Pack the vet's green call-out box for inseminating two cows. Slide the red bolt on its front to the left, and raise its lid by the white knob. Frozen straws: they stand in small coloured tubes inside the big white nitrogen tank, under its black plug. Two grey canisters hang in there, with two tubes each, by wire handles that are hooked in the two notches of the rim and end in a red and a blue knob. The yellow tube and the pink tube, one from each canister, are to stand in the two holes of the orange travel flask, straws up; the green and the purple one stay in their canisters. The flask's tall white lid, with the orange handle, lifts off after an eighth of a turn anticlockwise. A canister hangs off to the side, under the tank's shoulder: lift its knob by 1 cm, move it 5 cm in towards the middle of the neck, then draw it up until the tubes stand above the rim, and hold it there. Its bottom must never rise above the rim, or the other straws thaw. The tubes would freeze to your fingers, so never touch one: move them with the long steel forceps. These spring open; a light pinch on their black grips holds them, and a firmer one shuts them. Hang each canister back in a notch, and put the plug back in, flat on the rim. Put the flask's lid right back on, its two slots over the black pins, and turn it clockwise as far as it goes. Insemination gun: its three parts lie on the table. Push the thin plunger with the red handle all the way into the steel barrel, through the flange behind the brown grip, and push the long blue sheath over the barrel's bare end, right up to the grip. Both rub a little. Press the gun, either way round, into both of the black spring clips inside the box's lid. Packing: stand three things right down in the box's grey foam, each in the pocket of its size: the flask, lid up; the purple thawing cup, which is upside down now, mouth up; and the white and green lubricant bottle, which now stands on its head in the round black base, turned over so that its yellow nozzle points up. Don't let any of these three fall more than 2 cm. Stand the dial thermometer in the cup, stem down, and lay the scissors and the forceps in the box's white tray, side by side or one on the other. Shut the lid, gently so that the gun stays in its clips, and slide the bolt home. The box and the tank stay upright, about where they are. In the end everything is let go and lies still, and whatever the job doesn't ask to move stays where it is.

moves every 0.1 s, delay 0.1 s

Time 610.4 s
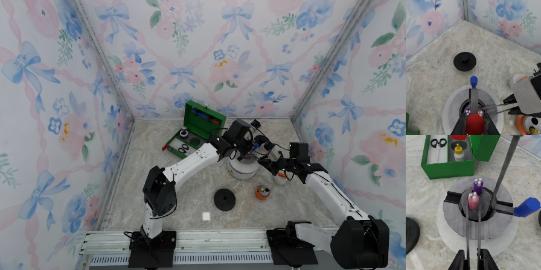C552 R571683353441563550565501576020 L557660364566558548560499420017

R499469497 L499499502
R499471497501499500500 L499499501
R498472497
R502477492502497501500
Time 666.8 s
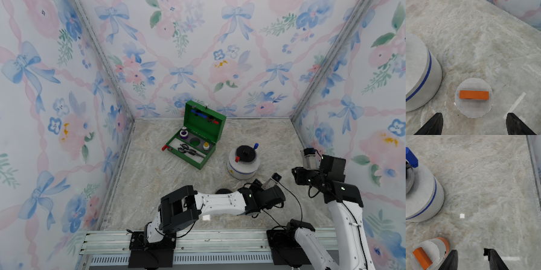C552 R606674335499576565600500501034 L576693321554564555572500430069

L518526515499504500500
L516524513499503500500
L512514507500503499500
L511506503500503498500
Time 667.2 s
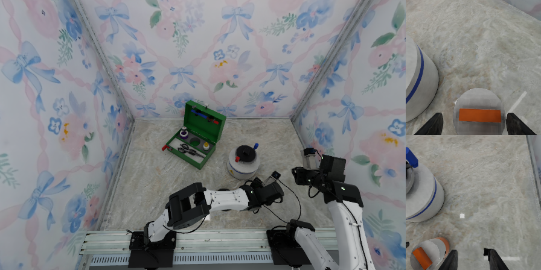C552 R606674335499576565600500501034 L579702327552566554572500430069

L509501499500503498500
L507499499500503498500
L506501499
L505502499
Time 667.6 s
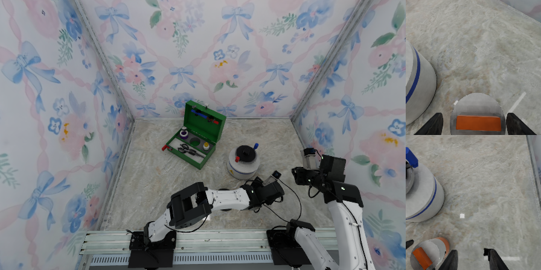C552 R606674335499576565600500501034 L580702327553565554571500430069

L504502499
L503502499
L502502499
L501502500
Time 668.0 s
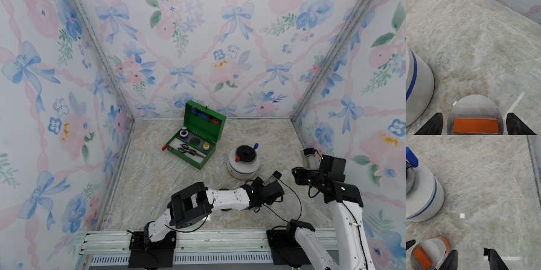C552 R606674334499576565600500501034 L581702327555565553570499428069

L500502500
L499502500
hold
hold
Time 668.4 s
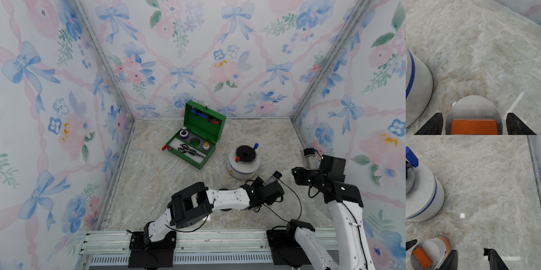C552 R606674334499576565600501501034 L581702327555565553569499428069

hold
L500501500500500500466
L500501500500500500466
L500501500500500501481
L499502500500500501493
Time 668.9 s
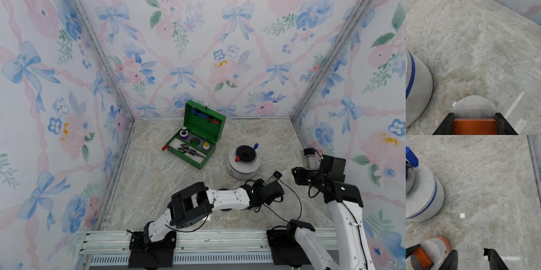C552 R606674334499576565600501501034 L581702327555564553569499428043

L497499499499500502493
L495496498499500504492
L492481499499499504490
L489466500499498503490
L473452506500496501490
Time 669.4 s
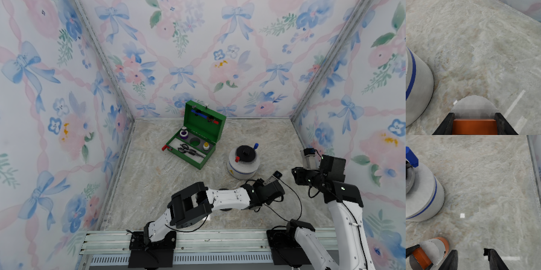C552 R606674334499576565600501501034 L580702326553567552569501428043

L459439511501493498490
L440428519502489496490
L430421524503487494490
L427424529504485492490
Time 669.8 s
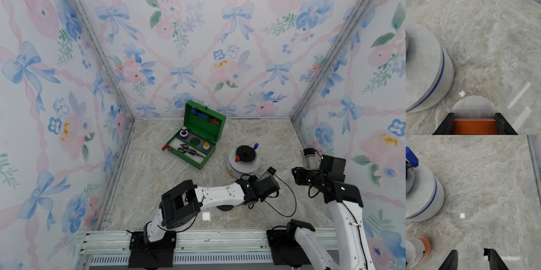C552 R606674334499576565600501501034 L565692330546571553573503432043

L425433532504484493490
L425445536504483494490
L426453538504483495490
L428460543505483495490
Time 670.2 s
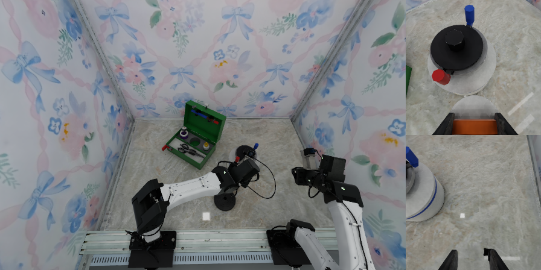C552 R606674334499576565600501501034 L542678341538570560583502445043

L430462546505484494490
L434467551506484494490
L439470554506484494490
L444476557507484494490
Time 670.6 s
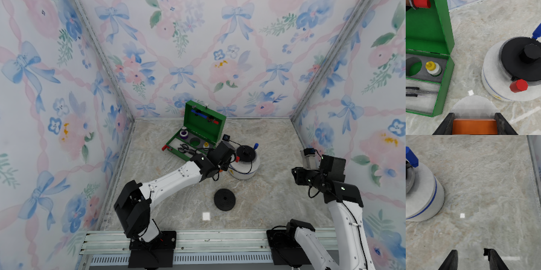C552 R606674334499576565600501501034 L518675359525569568593502464043

L449479561507485494490
L456484566508484495490
L463488573508484495490
L471490576509485495490
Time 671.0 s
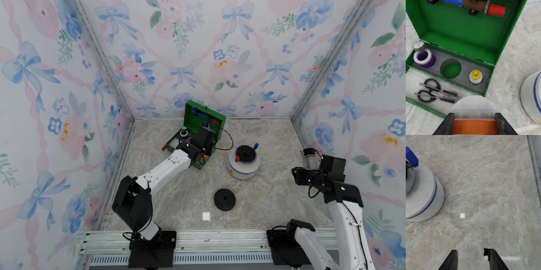C552 R606674334499576565600501501034 L499679378509571570599503484043

L475487576510485495490
L484482570512488494490
L492478564514490494490
L499483546514493494490
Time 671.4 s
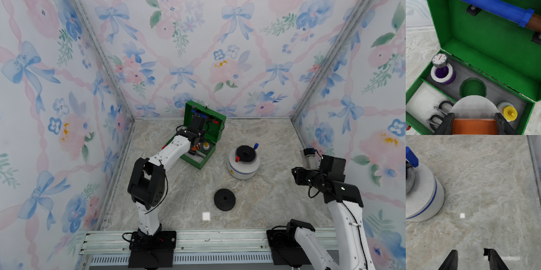C552 R606674334499576565600501501034 L490686398499572570600503498043

L501489532513495495490
L501494516510497496490
L501502508507498498490
L499501505505498498490
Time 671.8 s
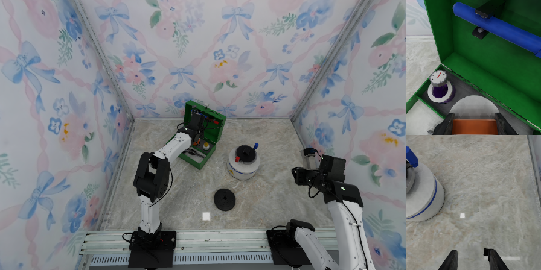C552 R606674334499576565600501501034 L490689404499568573600501500043

L499493505505498498490
L499486505505498498490
L500486504505498498490
L500486504505498498490
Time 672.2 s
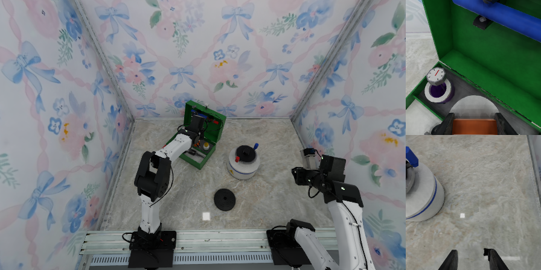C552 R606674334499576565600501501034 L490691404499568573600501500043

L500486504505498498490
L500486504505498498490
L500487504505498498490
L500487504505498499490
L500488503504499499490
L500490501503499499490
L500492500
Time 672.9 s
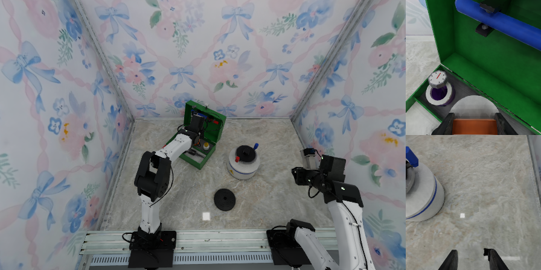C552 R606674334499576565600501501034 L490690406498566575600501502043

L500493500
L500493499
L500494499
L500494499
L499494500
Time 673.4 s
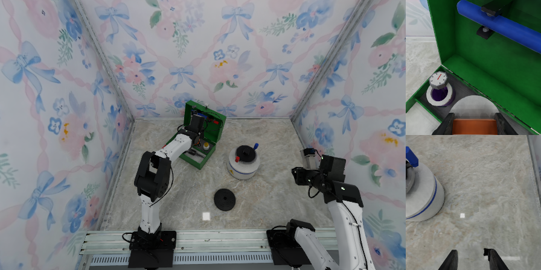C552 R606674334499576565600501501034 L490689406498565576600500502043

L500496500
hold
hold
hold
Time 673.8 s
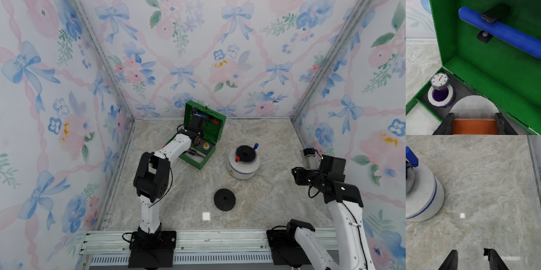C552 R606674334499576565600501501034 L490688406498565576600500502043

hold
L500500501501500500490
L501499502502500499490
L500502501503500499490
L500504499503500500490
L500507498
L500506498
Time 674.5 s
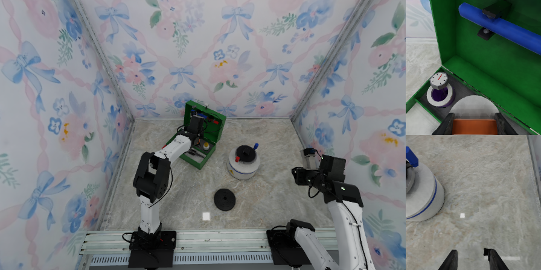C552 R606674334499576565600501501034 L489690405498564577600500503043

L500506500
L501505501
L501506501
L501508501
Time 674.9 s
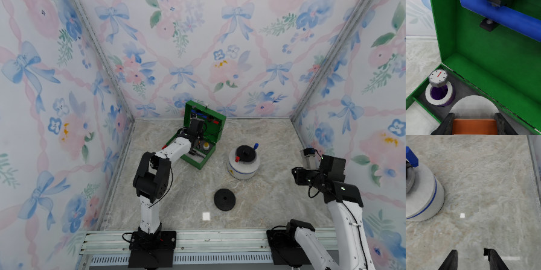C552 R606674334499576565600501501034 L489692405498563578600499503043

L500507500500500501490
L500507500
L501506500
L500506500
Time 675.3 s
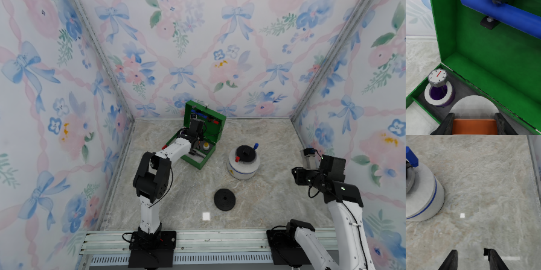C552 R606674334499576565600501501034 L489693405498562578600499503043

L501506500
L501506500
L501506500
L500505500
L500505500
L500505500
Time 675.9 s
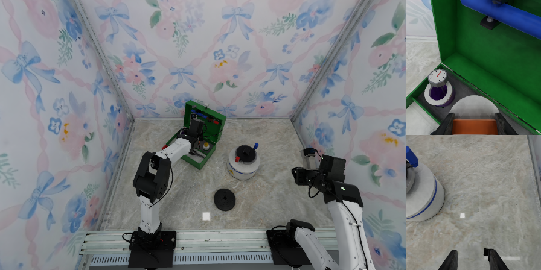C552 R606674334499576565600501501034 L489693405498562578600499503043

L500505500
L500505500
L500505500
L500505500
L500505500
L500505500
L500504500
L500503500
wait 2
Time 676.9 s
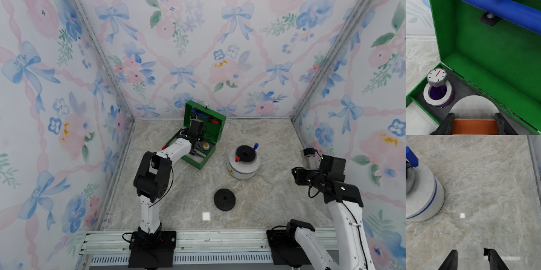C552 R606674334499576565600501501034 L489694405498562578600499503043

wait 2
L501501502500500499490
L502503504502500499490
L502511504
L501517503501500499490
L500518501
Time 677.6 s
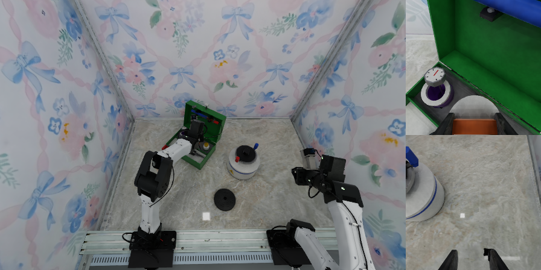C552 R606674334499576565600501501034 L490697405498562578600500503043

L500516501500500500490
L500507502
L500503501
L500503500
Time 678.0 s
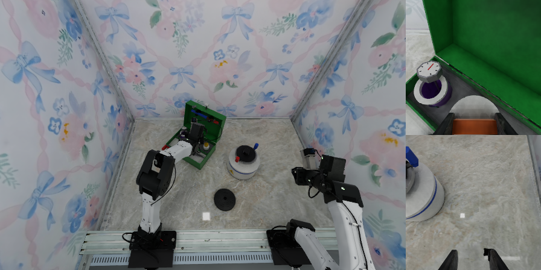C552 R606674334499576565600501501034 L490701405498562578600500503043

L500503500
L500503500
L500503500
L500503500
L500503500
L500503500
L500503500
L500503500
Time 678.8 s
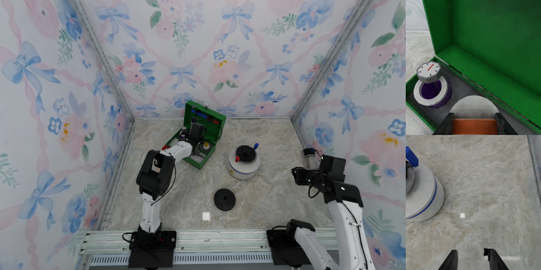C552 R606674334499576565600501501034 L490701405498562578600500503043

L500503500
L500503500
L500503500
L500502499
L500503499498500500514
L500504498498500500511
L499500492496501501508
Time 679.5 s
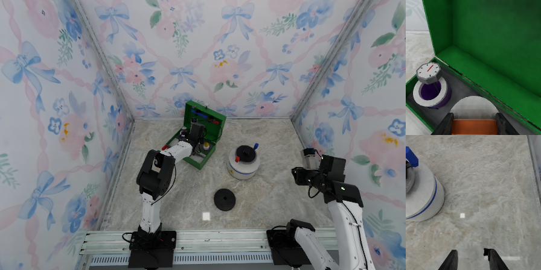C552 R606674334499576565600501501034 L490701406498561579600499503054

L498496484493501502500
L506476481495509500500
L514456479497517498500
L522428488504528495500
